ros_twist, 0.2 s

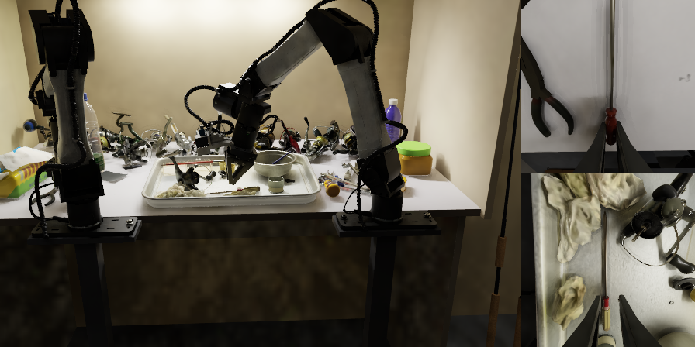R 217 13 43, -1 30 -95, 99 13 3, 24. L 174 389 18, 3 1 -100, -8 -100 -2, 14. Camera -938 -5 470, 94 -4 -34, -5 -100 0

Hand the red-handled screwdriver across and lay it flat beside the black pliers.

right_twist: {linear: {x: 0.001, y: 0.002, z: 0.002}, angular: {x: 0.02, y: 0.00, z: 0.00}}
right_gripper: {position: 0.025}
left_twist: {linear: {x: 0.006, y: 0.004, z: 0.003}, angular: {x: 0.01, y: -0.03, z: 0.00}}
left_gripper: {position: 0.000}
